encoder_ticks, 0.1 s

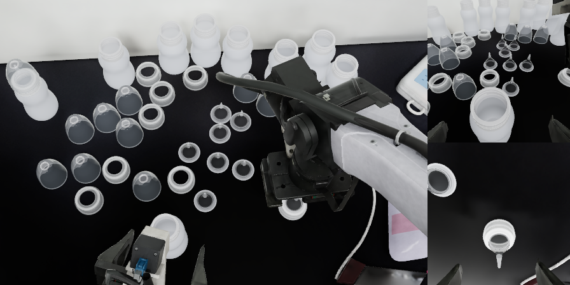R joints 27 83 51 -59 0 18, 200 -125 67, 0 0 -100, 17 -98 0, 68. L joints -107 75 26 -52 -67 -101, 108 59 94, 90 -21 -39, -22 -97 0, 92. Camera -23 -10 745, 40 1 -92, 4 -100 0
2358,2987,2634,1371,2053,2250,68,826,2901,2342,1459,1289,894,92

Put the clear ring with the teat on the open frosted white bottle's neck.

2360,3004,2607,1407,2054,2234,67,860,3007,2312,1544,1215,860,92
